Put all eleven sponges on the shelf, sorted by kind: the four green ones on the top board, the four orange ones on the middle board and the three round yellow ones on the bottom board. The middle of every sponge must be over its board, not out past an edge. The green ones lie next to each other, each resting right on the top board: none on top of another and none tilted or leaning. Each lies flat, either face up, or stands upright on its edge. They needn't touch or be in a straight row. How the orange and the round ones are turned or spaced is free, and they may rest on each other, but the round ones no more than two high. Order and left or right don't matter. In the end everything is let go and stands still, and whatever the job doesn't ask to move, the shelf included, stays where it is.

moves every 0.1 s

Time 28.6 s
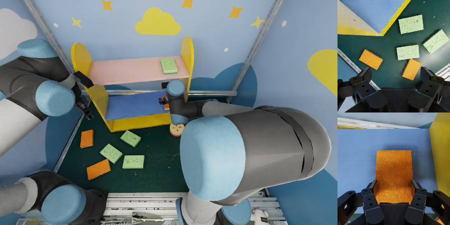C550 R501655403492587549598500517056 L406617349500600502577501436085

R500507502500500500529
R500505501500500500529
R501502500499500500529
R501503499499500500523
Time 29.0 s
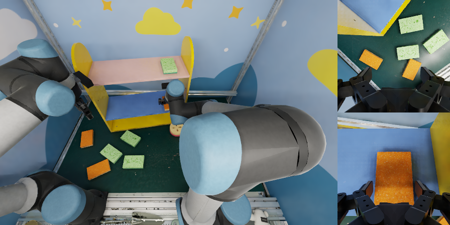C550 R501656403491587549598500517080 L406617349500600502577501436085

R501502499499500500510
hold
hold
hold
R500495493
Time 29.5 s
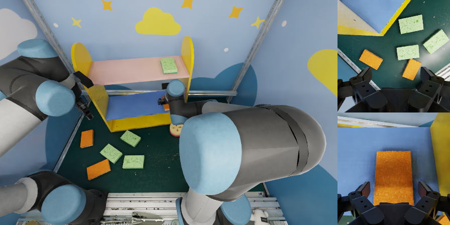C550 R501656403491587549598500517085 L406617349500600502577501436085

R501490485
R496484463501496500500
R491483447502493501500
R475492434501485501500
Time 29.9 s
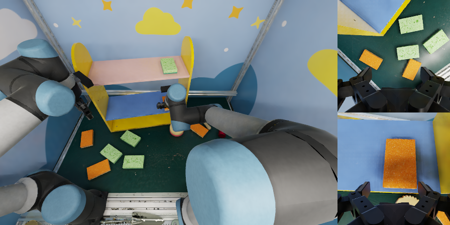C550 R499651389488586549597500523085 L406617349500600502577501436085

R464502435500481500500
R449518441498474499500
R442525449498472499500
R435533458497469498500
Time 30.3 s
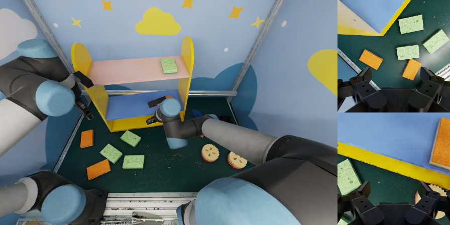C550 R481658369474587541585500552085 L406617349500600502577501436085

R434535461497469497500
R435539466497470497500
R437540469497471497500
R449539478498476497500
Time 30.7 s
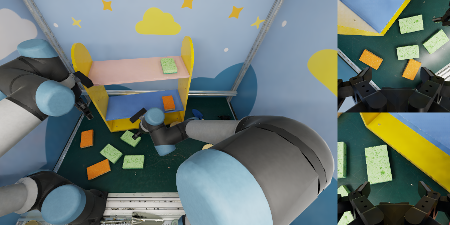C550 R458672357465590526560500580085 L406617349500600502577501436085

R460537483498481498500
R478528491499490499500
R488521495500495500500
R497509500
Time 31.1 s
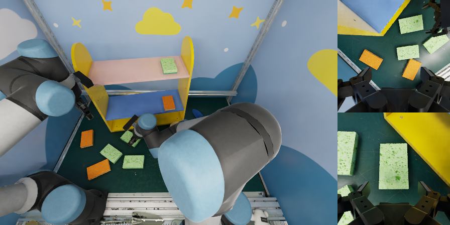C550 R450681354463591521549500587085 L406617349500600502577501436085

R498504500
hold
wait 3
R497505502
R493511504
